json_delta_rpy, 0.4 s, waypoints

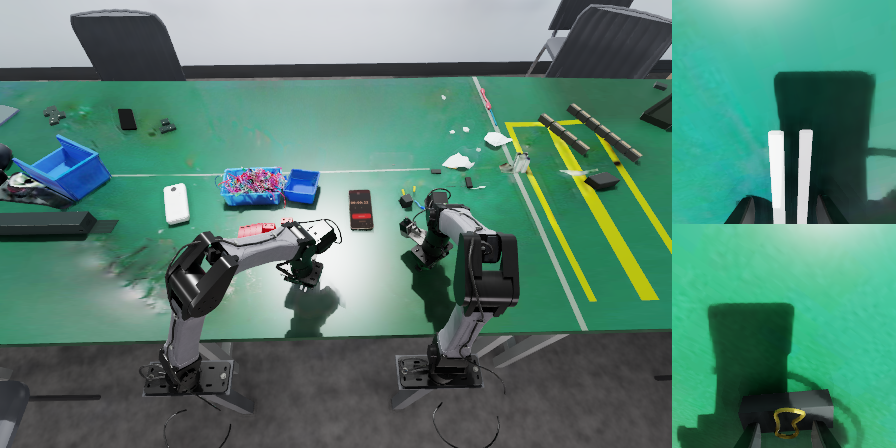R 294 -320 26, -1 0 -100, 60 -80 0, 32. L 247 31 13, -1 1 -100, -34 -94 0, 38. Camera -164 -46 989, 52 -2 -85, -3 -100 0

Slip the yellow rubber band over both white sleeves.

{"right": {"position": {"x": 0.3, "y": -0.9, "z": -2.2}, "rotation": {"roll": -0.3, "pitch": 0.8, "yaw": -0.1}, "grip": 0.29}, "left": {"position": {"x": -0.1, "y": -0.4, "z": -0.8}, "rotation": {"roll": 0.3, "pitch": -0.1, "yaw": 0.0}, "grip": 0.36}}
